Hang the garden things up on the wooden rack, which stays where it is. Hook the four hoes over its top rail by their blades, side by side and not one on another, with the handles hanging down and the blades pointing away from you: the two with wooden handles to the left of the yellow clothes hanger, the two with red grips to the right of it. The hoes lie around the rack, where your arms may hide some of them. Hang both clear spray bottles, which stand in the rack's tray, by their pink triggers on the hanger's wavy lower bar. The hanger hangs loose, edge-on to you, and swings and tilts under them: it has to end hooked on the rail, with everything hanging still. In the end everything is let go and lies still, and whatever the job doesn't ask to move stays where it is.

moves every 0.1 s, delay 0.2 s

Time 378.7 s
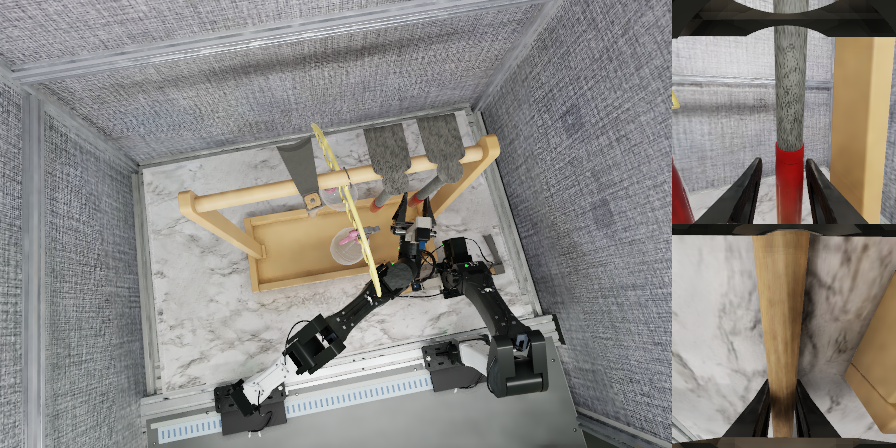C577 R584793272500600502478498598024 L548714318506463593600502494047

R500500500500500500477 L500529496494496505500
L497535487493494506500
L493535481492492506500
L495543463483489516500
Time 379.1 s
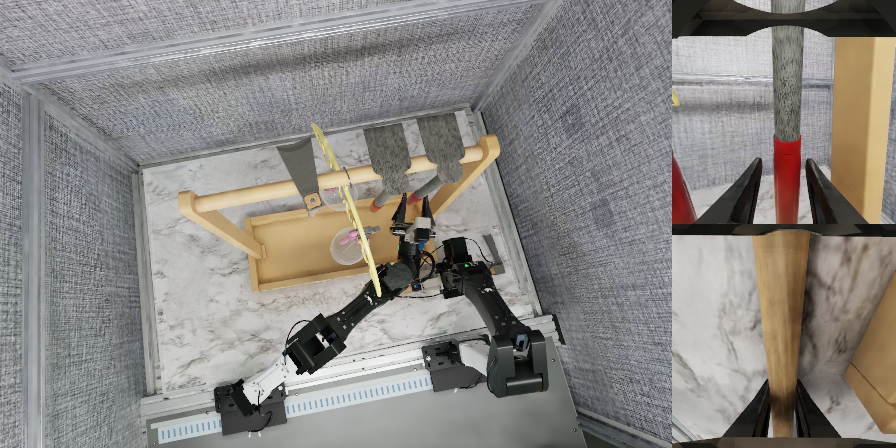C577 R584793272500600502478498598024 L548716318506463593600503495047

L495543449476485524500
R502493498499500499490 L491527432472483535500
R503486496498500498490 L487515423471483545500
R501474492496502498490 L481509419474486552500
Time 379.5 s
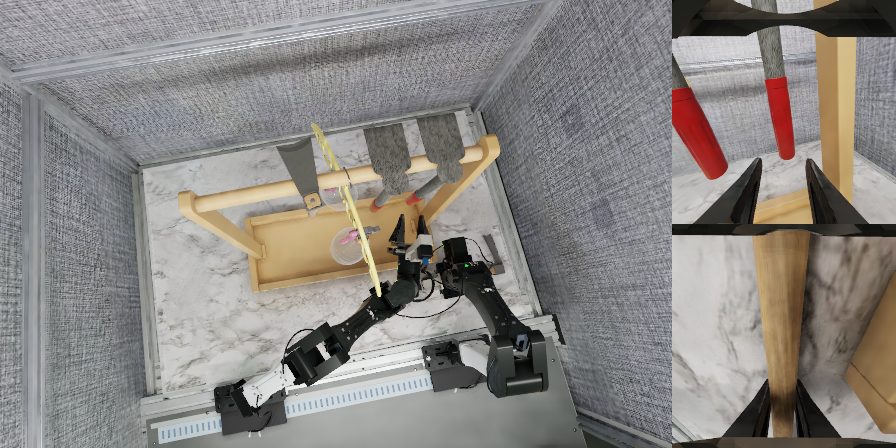C577 R584793272500600502478498598024 L548729308505476597599515499047

R500465490496503499490 L475509420478490556500
R490451487498507500490 L469515421483495560500
R481443482498510501490 L466520421486499563500
R466439476500512503490 L461520421491504564500
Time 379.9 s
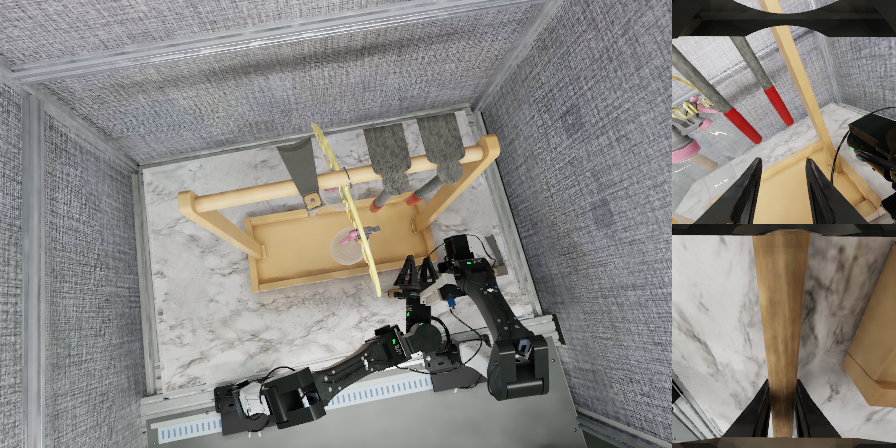C577 R584786270500600497479503598024 L549722278505500600586551495047

R458439471500514504490 L458515421494508563500
R454441467501514506490 L453515422497513561500
R454442466502514508490 L452513425499517559500
R456442465504513512490 L445514428501520557500
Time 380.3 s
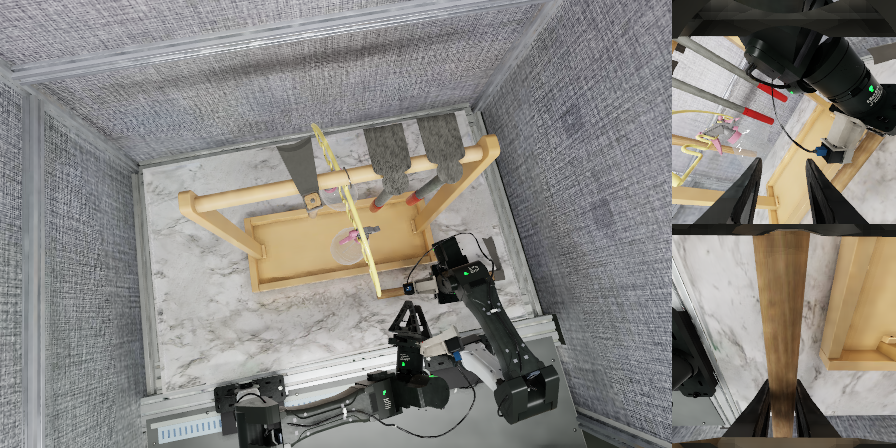C577 R571768266496600501483499599024 L545721250515515598549585479047

R457441465505512515490 L441514432503523556500
R456440464504512519490 L437513436505525553500
R455440464502512522490 L434512440507527551500
R444442467497514526490 L436510449509527545500
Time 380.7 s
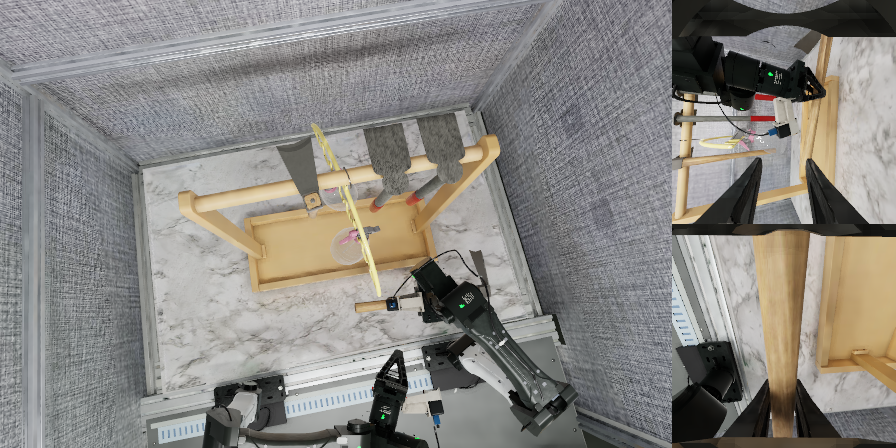C577 R555750255483598506487492599024 L535719223533527590503595470047

R435443469493516529490 L438509456510526540500
R428449467485521527490 L446508469510522533500
R423455464479525524490 L454506478510518526500
R420461461474528520490 L469505491509510518500
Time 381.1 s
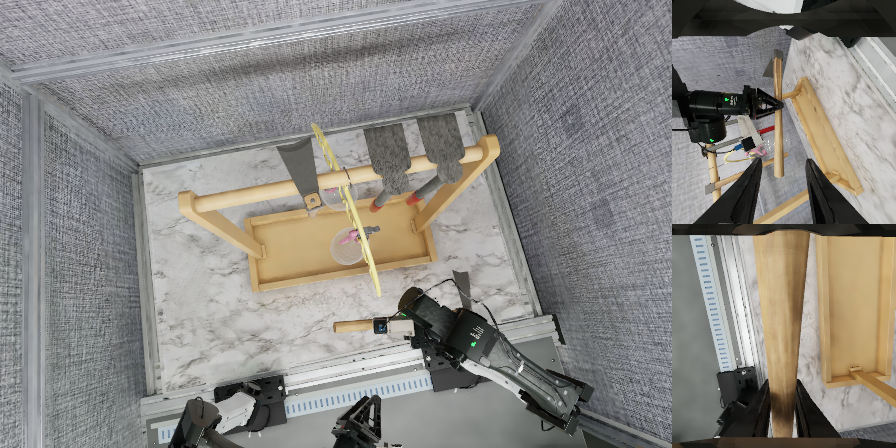C577 R540734242464593503494494600024 L521718202551540576464590477047

R420463459471529518490 L480502498509505510500
R425464459472527517490 L487502504509501507500
R429464460474524516490 L490502506509499506500
R440466466479520515490 L490502508509499506500
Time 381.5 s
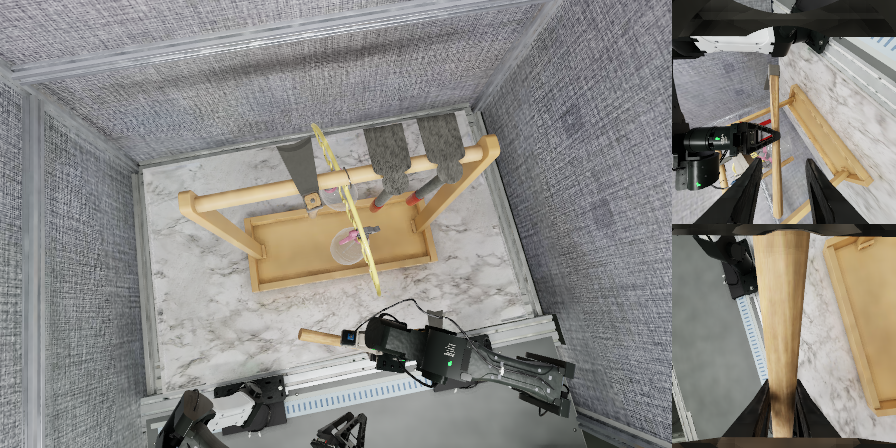C577 R519726227455589490514518597024 L514718195557546568451586483047

R447468472483516514490 L490501509509498505500
R464474483489511512490 L491501508508498505500
R476478490494506511490 L491501509508498505500
R483479496497504511490 L492501508508498504500
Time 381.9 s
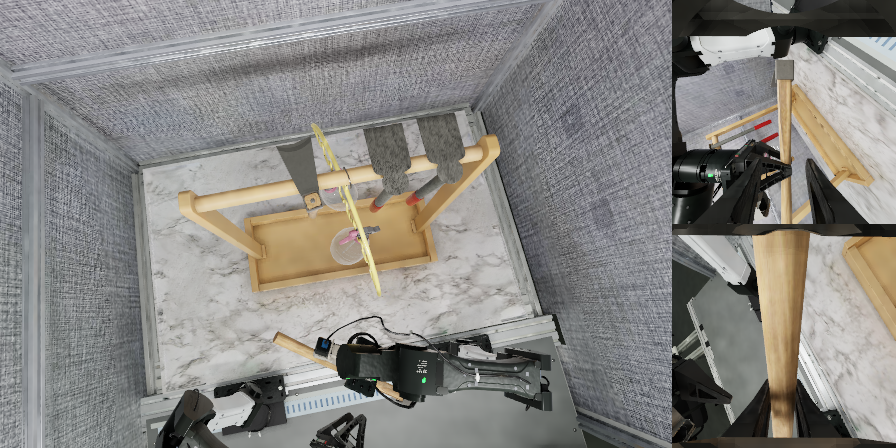C577 R505723215451585481529536589024 L514718194557546568451585484047

R484479497499502511490 L494500507507498503500
R484479498499501511490 L496501505505499502500
R484479498500501511490 L498501503503499501500
R485480498500501511490
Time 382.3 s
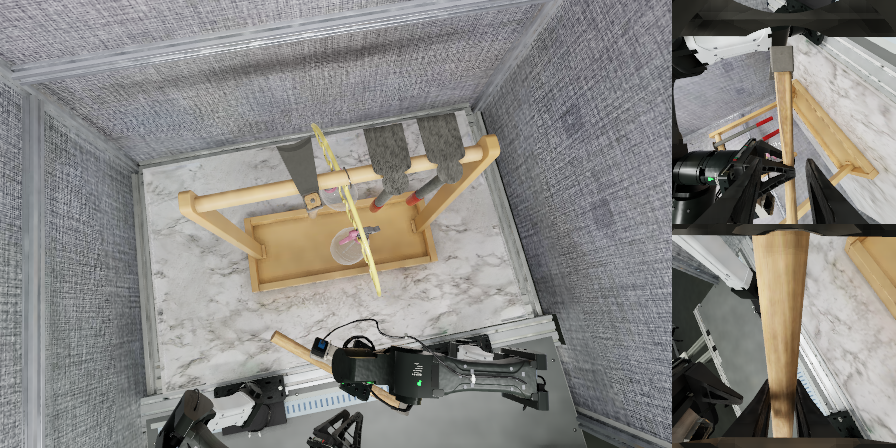C577 R504723214451585480532539586024 L512718196555544571448584488047

R486481498500501511490
R487482499500501511490
R488484500500501510490 L501501499
R491486501500501508490 L501501499
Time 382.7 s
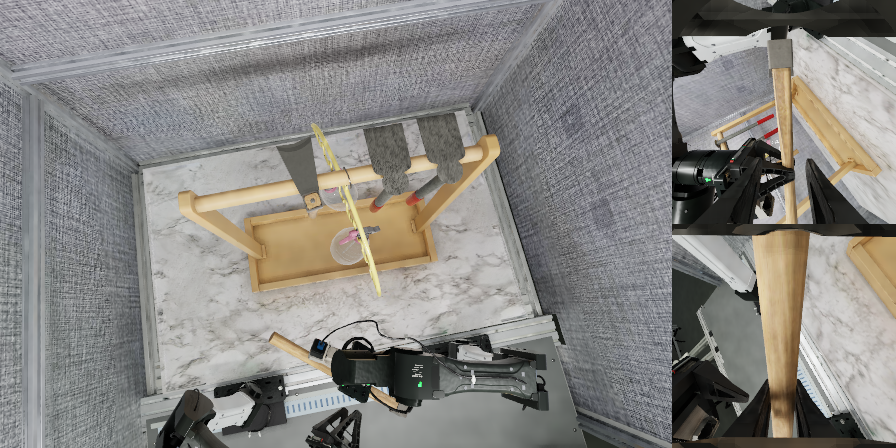C577 R502721213449584480532540586024 L512718197554543573447584489047

R495489501500500506490 L501501499
R499492500500500504490 L501501499
R501495500
R502498500
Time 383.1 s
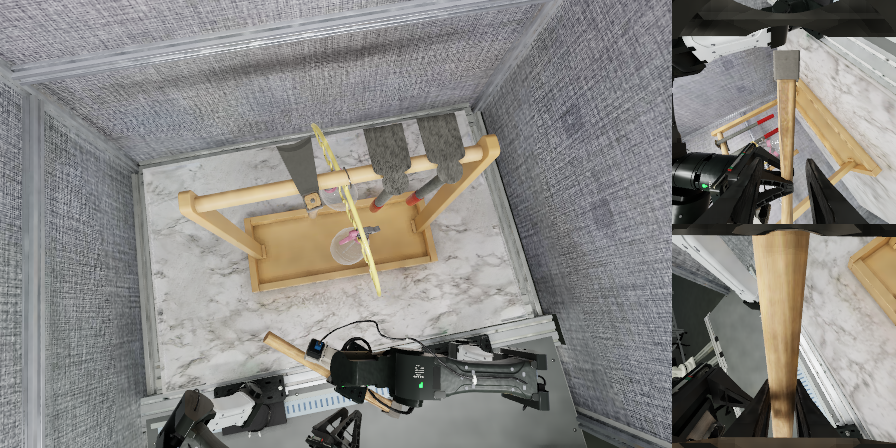C577 R499719213444580480530542586024 L512718197554543573447584489047

hold
hold
R500502500
R500502500
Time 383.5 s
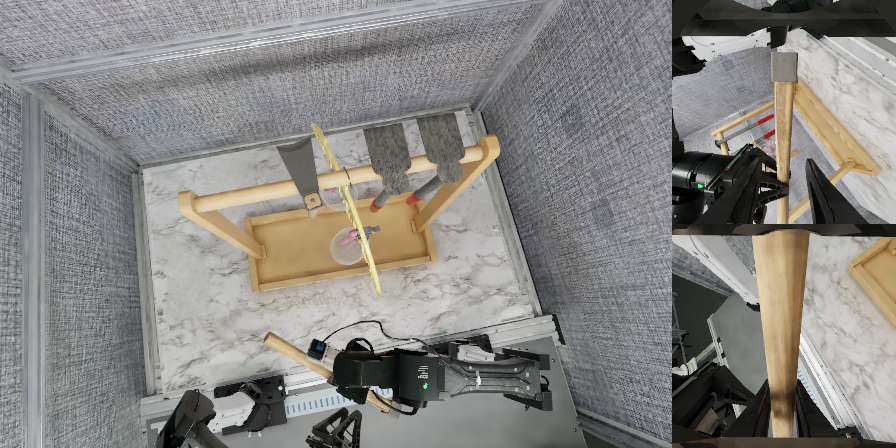C577 R499717213442579480529542586024 L512718197554543573447584489047

R500502500
R501502500
R500502500
hold
R500502500
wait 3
L509502502500502500493
L517503504500503499493
L523505511500503499495
L525504519499503498500
L522504522499502497500
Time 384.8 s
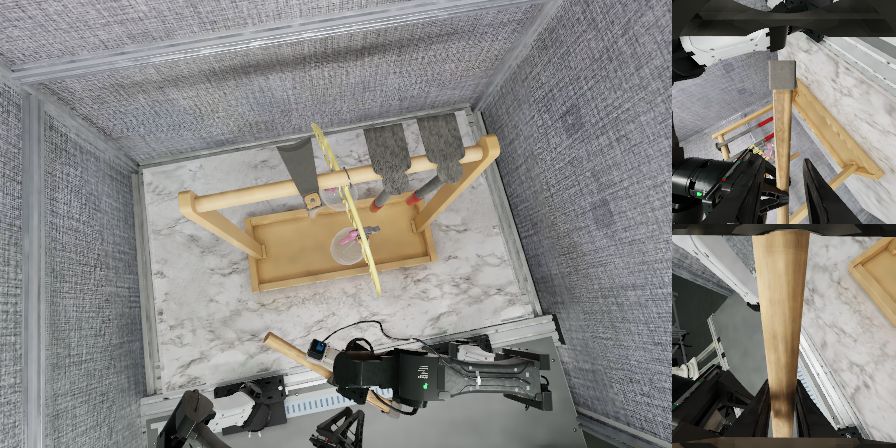C577 R499717213442579480529543586024 L514720197554543572447584491041

L519503522499502497500
L513501516499502498500
L507500512499501498500
L504496506
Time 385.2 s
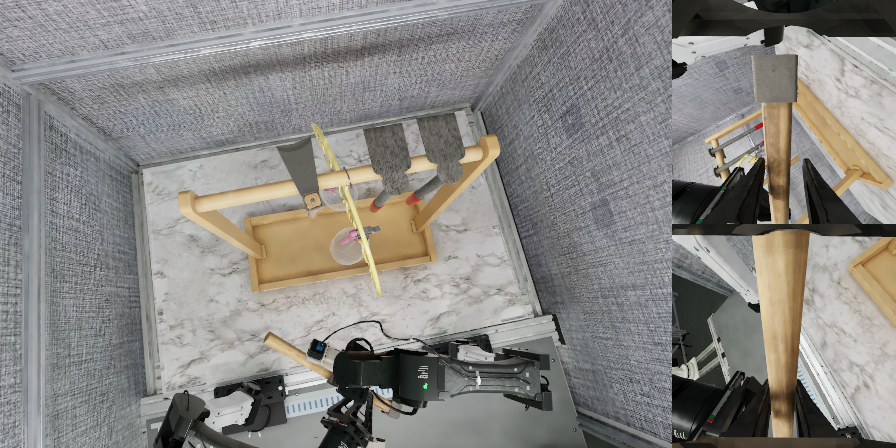C577 R499717213442579480529543586024 L519725205552543574446583490041

L502494503498501498500
L501493502498501497500
L500493502498501498500
L500493502
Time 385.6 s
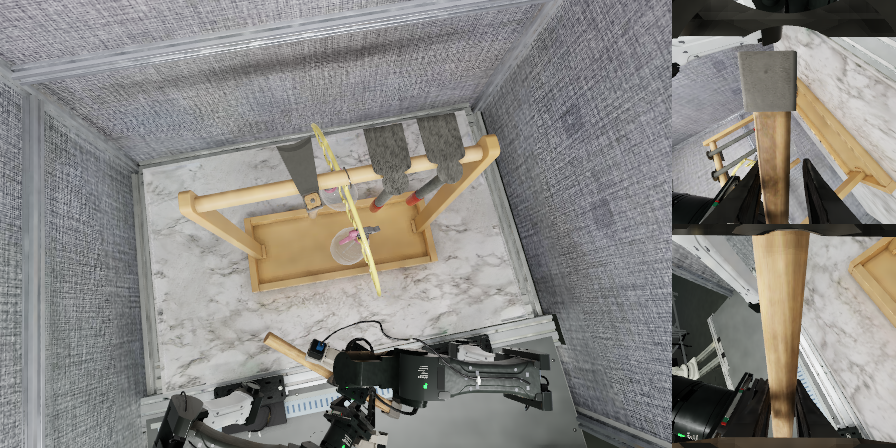C577 R499717213442579480529543586024 L520726207552543574445583490041

L500493502
L500493501499500497500
L501494500
L501496500
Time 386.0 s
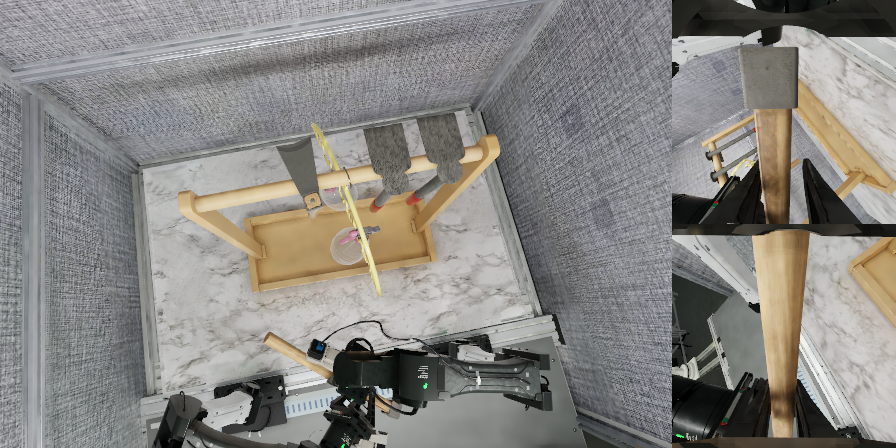C577 R499717213442579480529543586024 L520726208552544573445583490041

L501497500
L501497500
L500498500
L500498500
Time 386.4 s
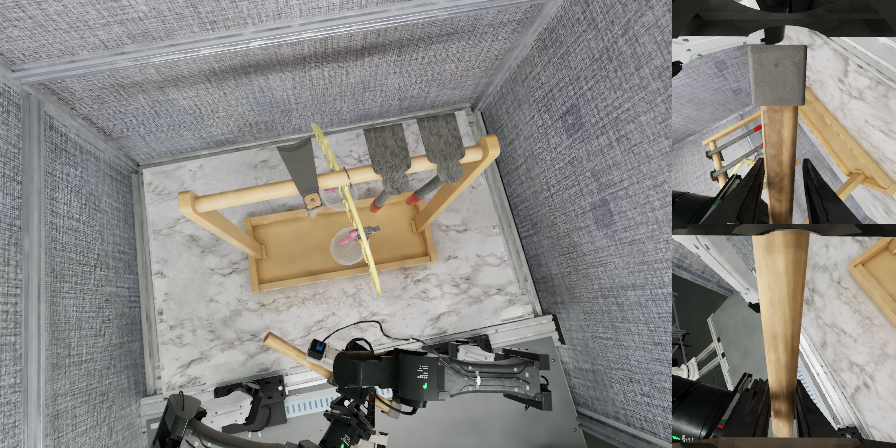C577 R499717213442579480529542586024 L520725208553543573446584490041

L500498500
hold
L500499500500500500460
L500500500500500500460
L500500500500500500479
L500500500500500500478
L500500500500500500478
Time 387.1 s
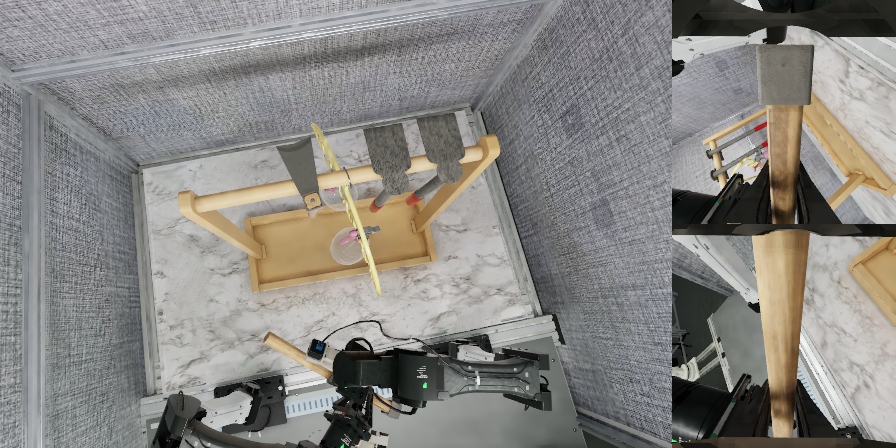C577 R499718213442579480529543586024 L520725208553543573447584489023

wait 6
R503505501501500497525
R505510502501500495525
R513509502501499492521
R522507503501498490500 L499499502
R529495504501497491500 L499498502
R531481505501496494500 L499498502
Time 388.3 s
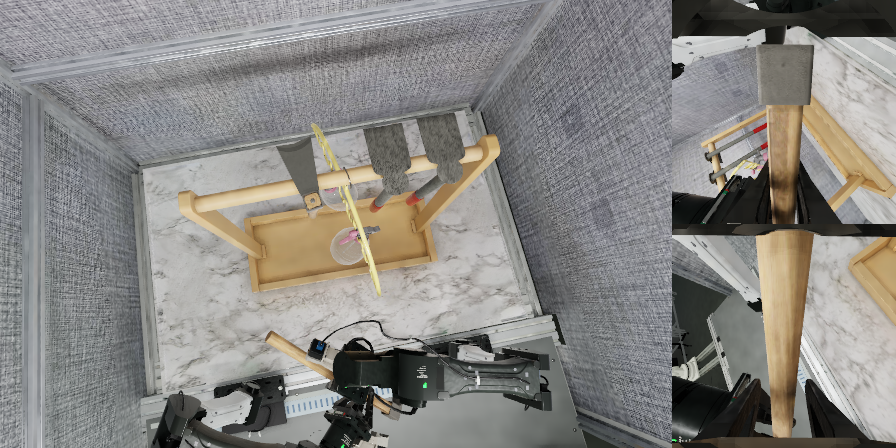C577 R500718213443580480529542586047 L521725207554544572447584489023

R532475521504499503500 L499498502
R532477534507501509500 L499498502
R543486551514507513500 L499498502
R550491560520510516500 L499498502
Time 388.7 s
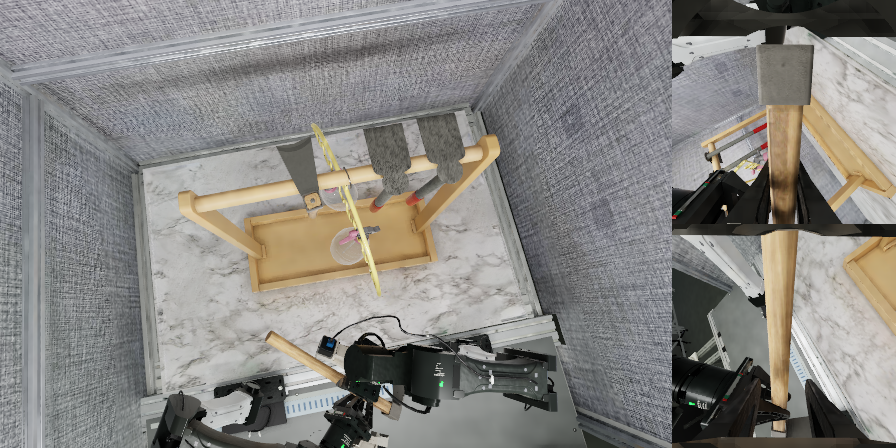C577 R507712217443580481529541586047 L521725207554544572447584489023

R553498564526515517500 L499498502
R550499567530518517500 L499498502
R540509569531520513500 L502493504498498494490
R532517573530521509500 L505487506495496489490
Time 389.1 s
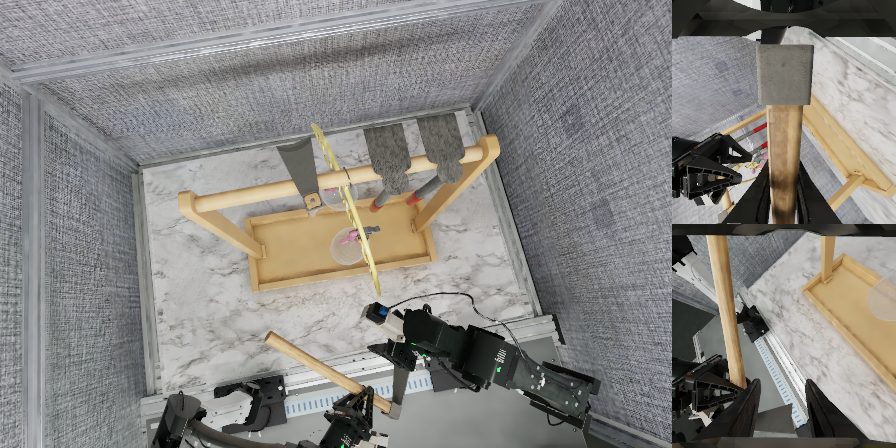C577 R524709237429571504538533586047 L521725207554544572447584489023

R522531569527516504500 L508478511492494481490
R518537565525512501500 L511471514489493475490
R517541557522509498500 L512459521486491466490
R519538550520508498500 L513451525484489460490
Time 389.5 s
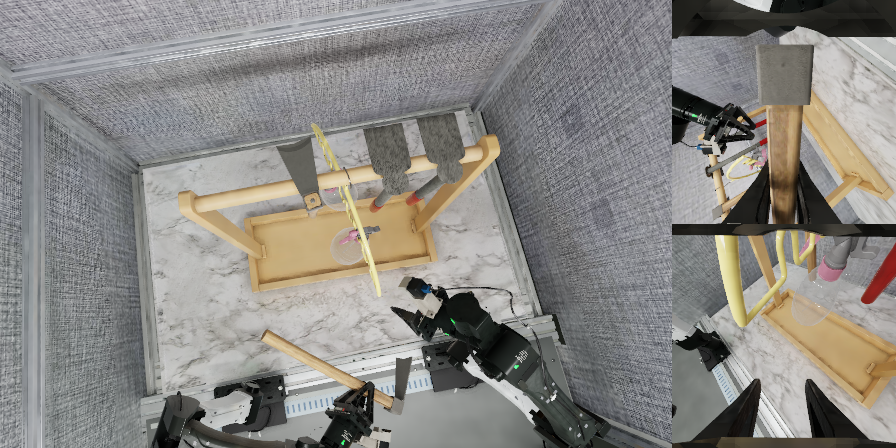C577 R536719258429559538557517581047 L521723211553541574454587484023

R519532540517506497500 L513442531484490454490
R519525531515505498500 L513435533484491450490
R513518519510504498500 L509429535486493446490
R510517510504503497500 L506423534488496444490
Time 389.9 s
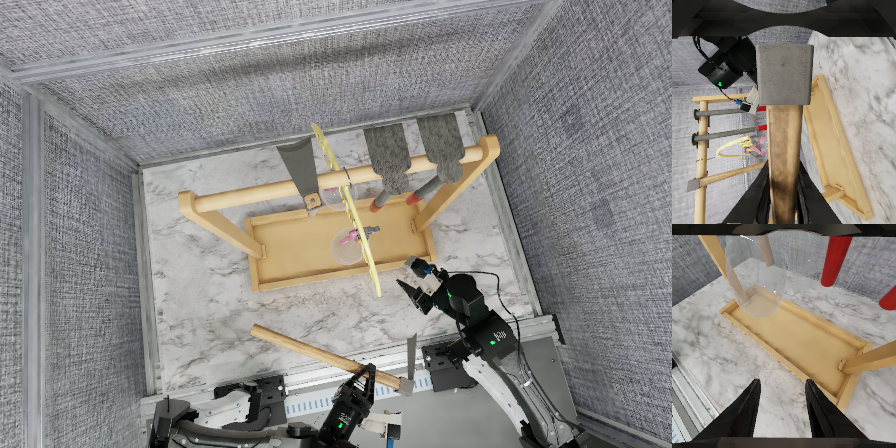C577 R543735272437558552566506574047 L521713220552532579483595472023

R505508505502501498500 L502419533492499442490
R504504504 L498414533496501441490
R503504503 L493412532500503441490
R502504502 L489410531504505441490
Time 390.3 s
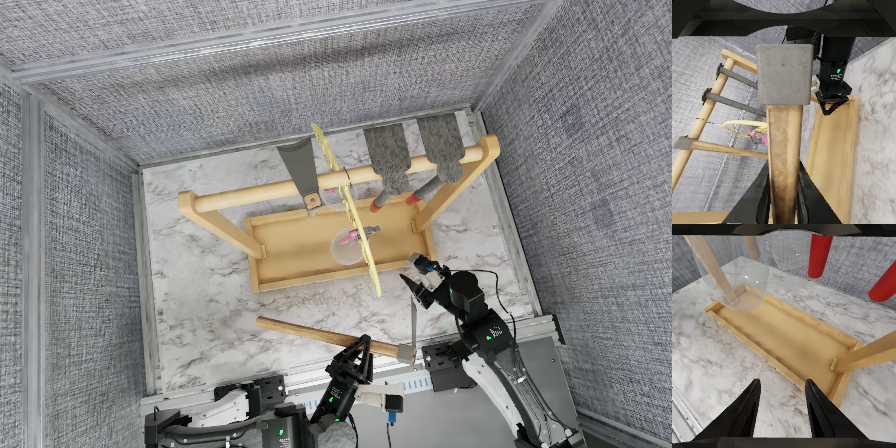C577 R546740276440556557569501572047 L518695238548513587537586466023

R502504502 L480410529510505442490
R502505501 L472410528514505443490
R502504501 L464415526518505446490
R501503501 L459422525521504449490
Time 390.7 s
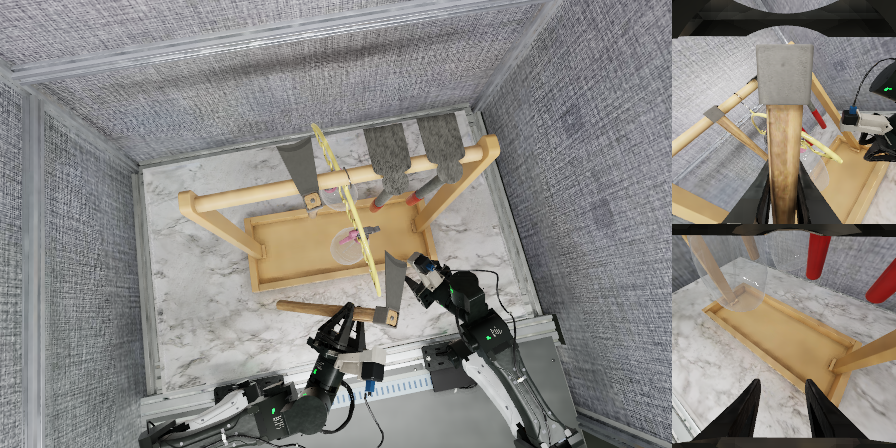C577 R546740276440556557569501572047 L511679252540493592573563474023

L455436526522502454490
L454449527522500459490
L452466530521499467490
L452478532520497473490
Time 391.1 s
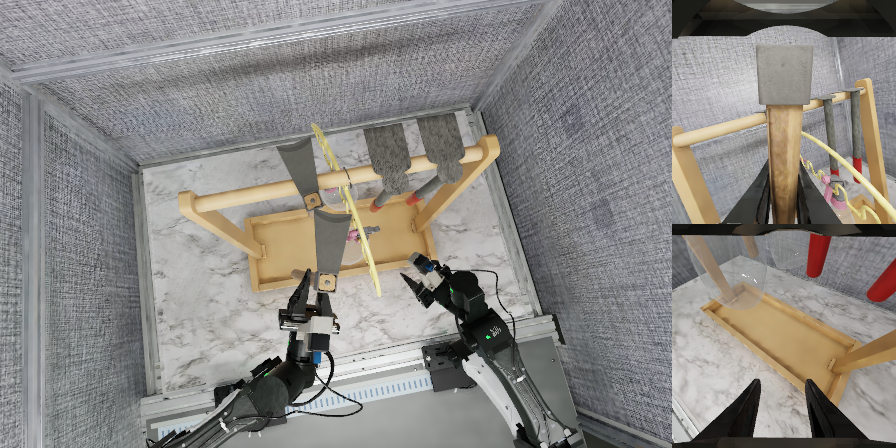C577 R546741276440556557569500572047 L492662266516466593596525493023

L462494533516498483490
L473507535511499491490
L490514531507503499490
L502516527504506504490
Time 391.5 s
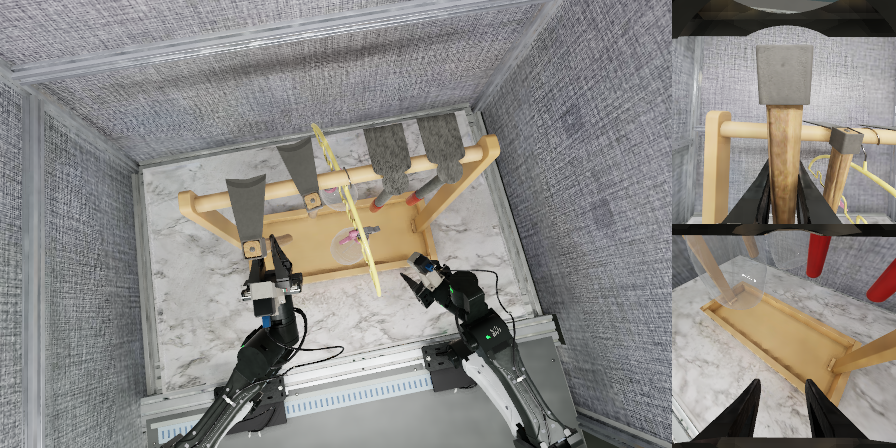C577 R546741277440556557569500572047 L467658281483454587598495517023

L511509516504509506490
L515503509505510505490
L517496503507511504490
L519493501507512504490
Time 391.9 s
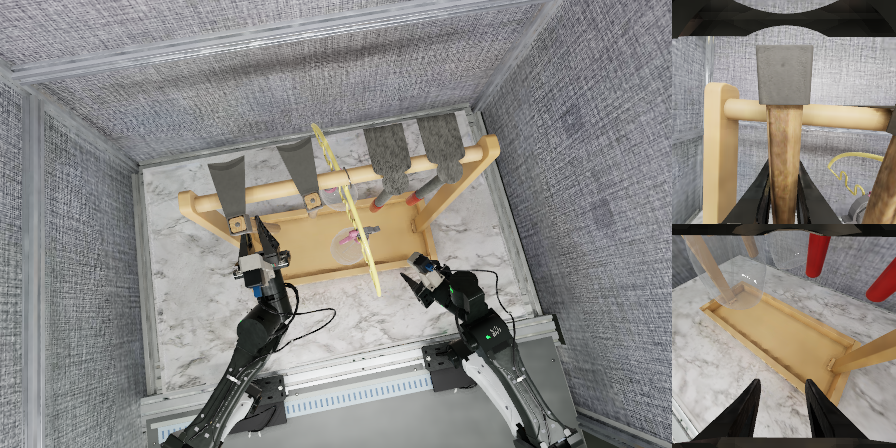C577 R546741277441556558569499572047 L460666289476457587597495525023

L519493500507512504490
L519493500507512504490
L519493499507511503490
L519493499507511503490
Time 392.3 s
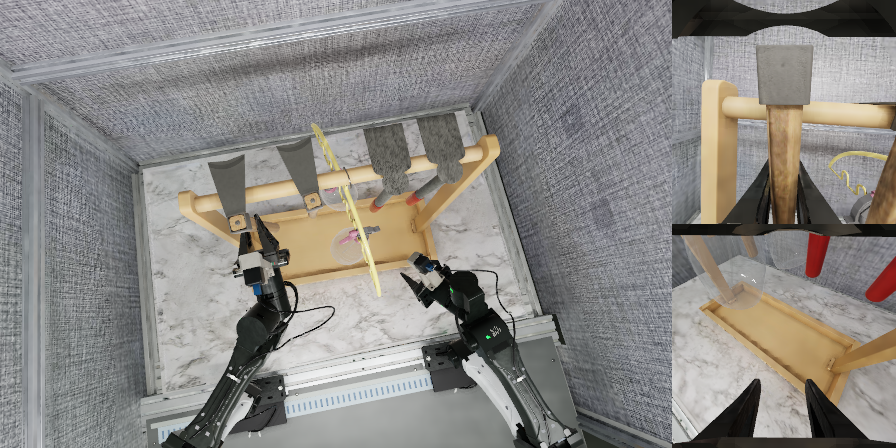C577 R546741277441556558569499572047 L460667290476457587597496524023

L517493499506510503490
L515493499505509503490
L513494499504507503490
L510495499503505503490
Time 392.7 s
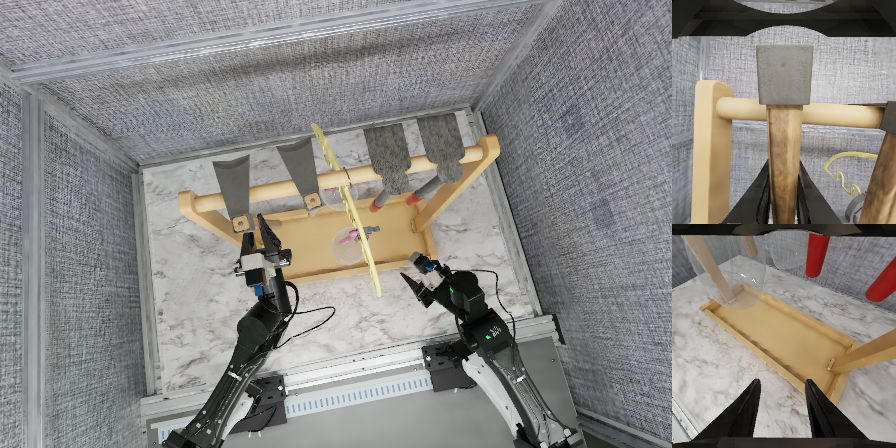C577 R546741277441556558569499572047 L462666290480454587598496520023

L507498500501504502490
L504500500
hold
hold
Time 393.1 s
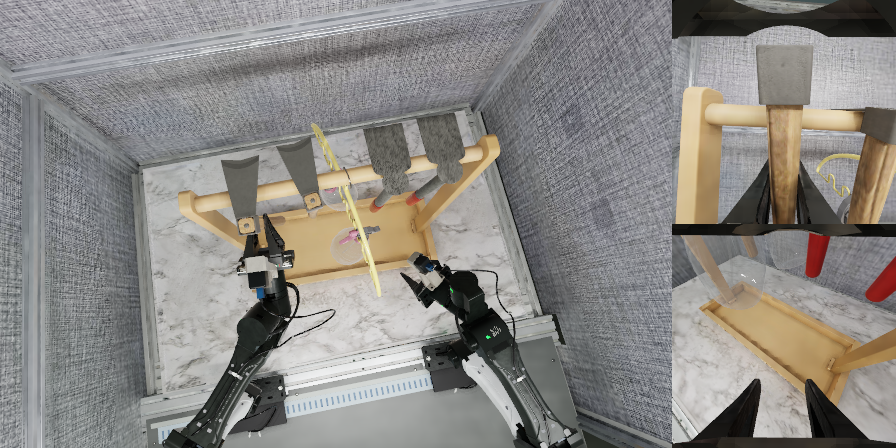C577 R546741277441556558569499572047 L465665290486451586599497514023

hold
L499501500
L499501500
hold
hold
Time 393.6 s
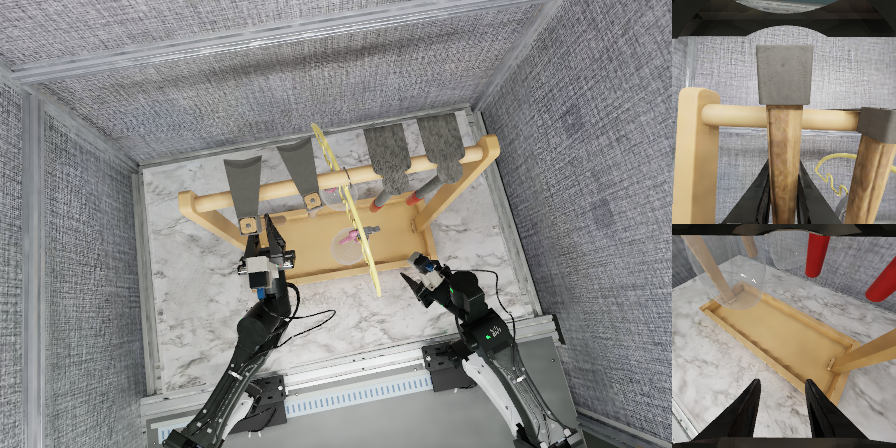C577 R546741277441556558569499572047 L465665290487451586599498514023

L498499499
L498499499
L498499499
L498498498
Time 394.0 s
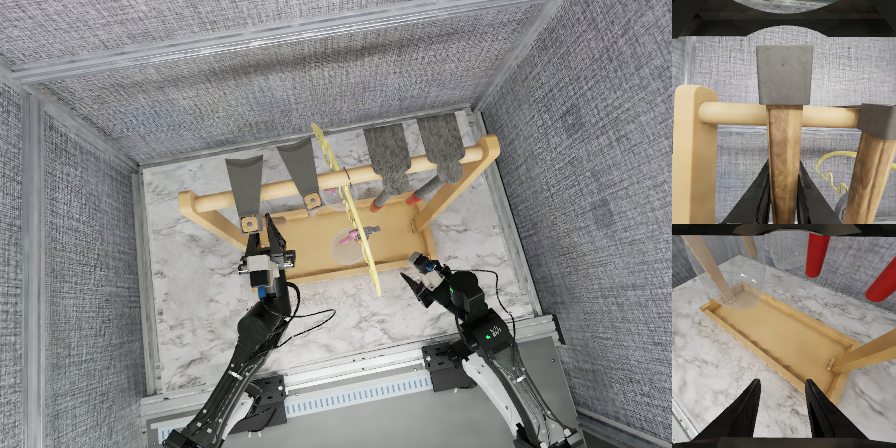C577 R546741277441556558569499572047 L465665291487452587599498513023

L498498498
L498498498
L496503502499498499490
L494507505497496500490
L492512509495495500490
L491516512494494500490
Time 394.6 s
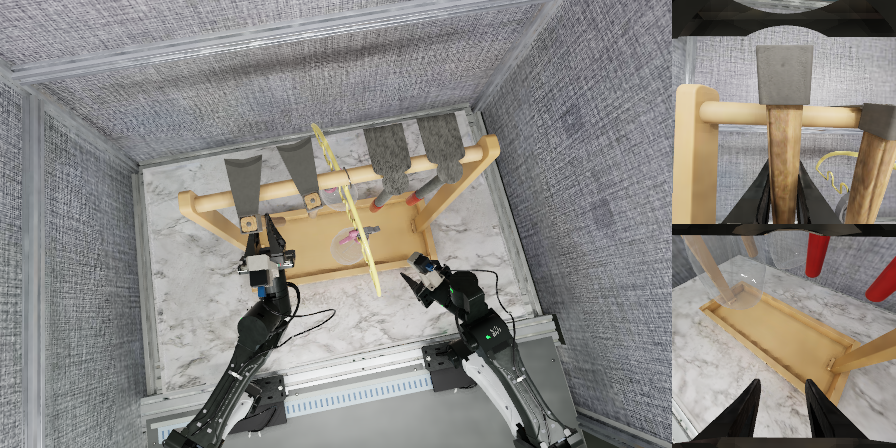C577 R546741277441556558569499572047 L465666291486452587599498514023

L492519514494495501490
L494521515494496501490
L497522515495497501490
L500521514495498502490
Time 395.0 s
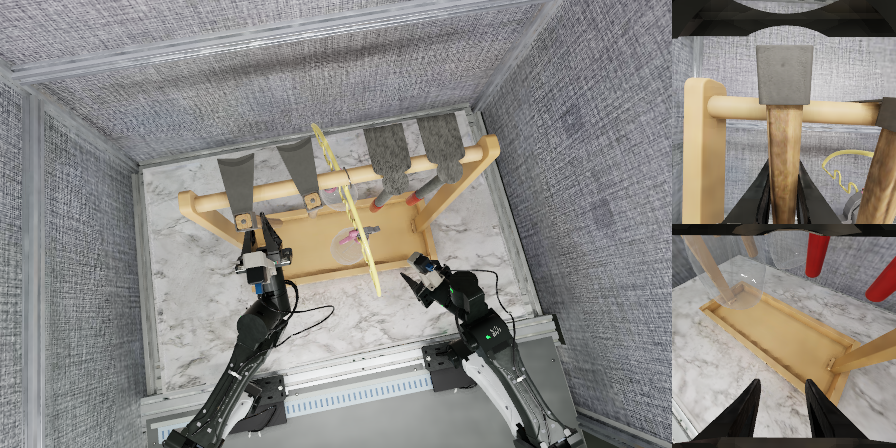C577 R546741277441556558569499572047 L462667292482455587598497519023

L501516511496499501490
L500510508
L499507506
L499507506
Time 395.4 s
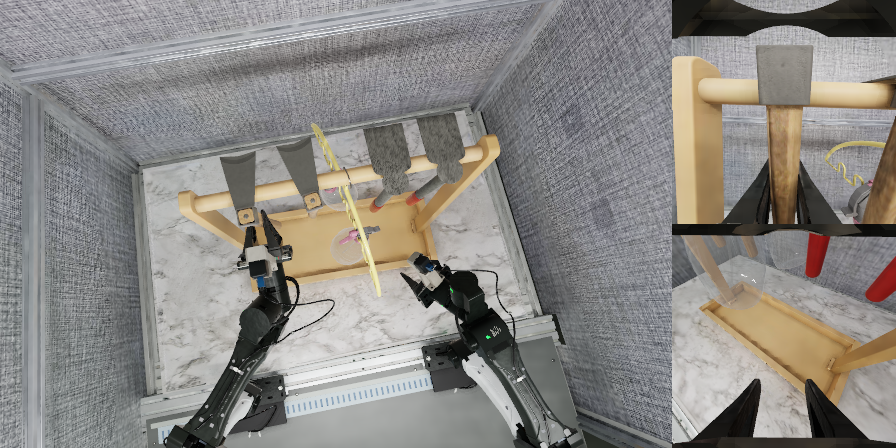C577 R546741277441556558569499572047 L462671294481458589598499520023

L499506506
L500507506
L500507506
L501505505
L501505504
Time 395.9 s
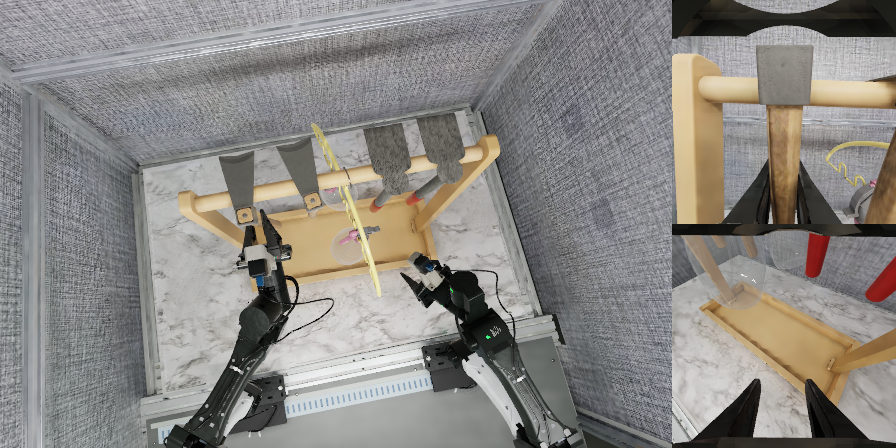C577 R546741277441556558569499572047 L461672294481458589598498521023

L501505504
L501505503
L501504503
L501504503
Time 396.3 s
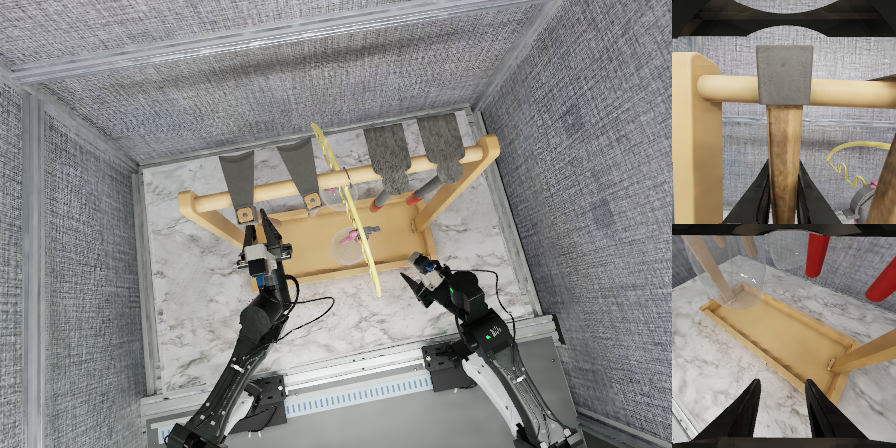C577 R546741277441556558569499572047 L461672294480458588598498521023

L501504503
L501504503
L501504503
L501504502
L501504502
L501504502
L501504502
L501504502
L501504502
L501504502
L501504502
L501503502
L502513506495499503526
L503523511492499504526
L503525511491498504522
L501518505494498503500
L497504492500498500500
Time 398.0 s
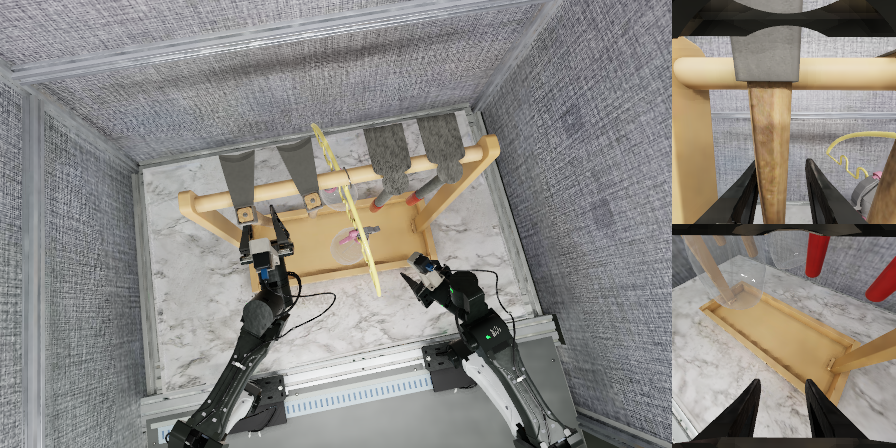C577 R546741277441556558569499572047 L462677298481463591598502521047

L495495483504497499500
L495492471507496498500
L493487461510496497500
L495485442514497494500
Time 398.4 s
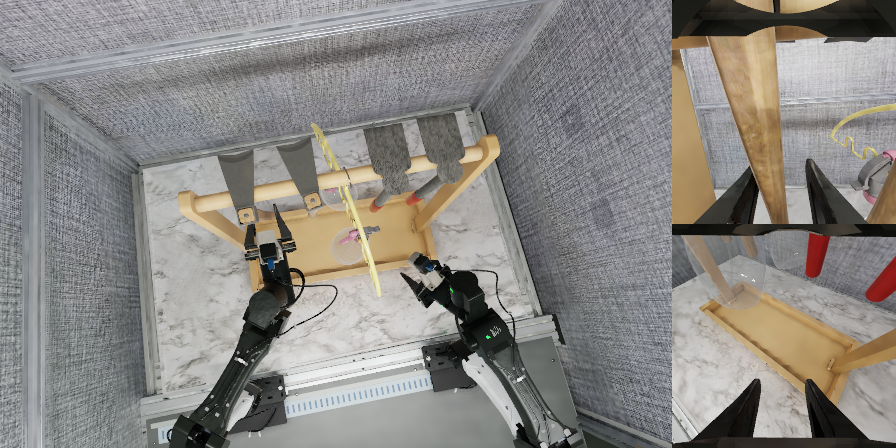C577 R546741277441556558569499572047 L462685299480471593597508524047

L494486430517497492500
L495490430518499491500
L493492437517500491500
L494491456513501492500
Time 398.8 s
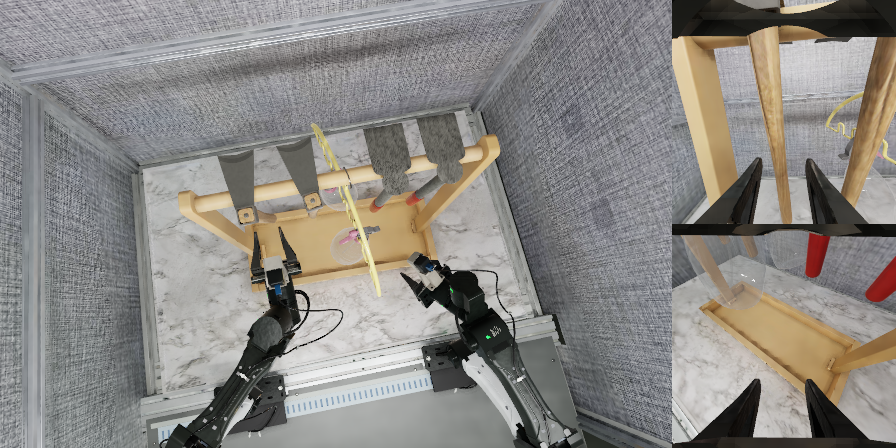C577 R546741277441556558569499572047 L465689289479469593597508524047

L497491470510502494500
L495486481509501495500
L494487485507501496500
L493485486507500496500
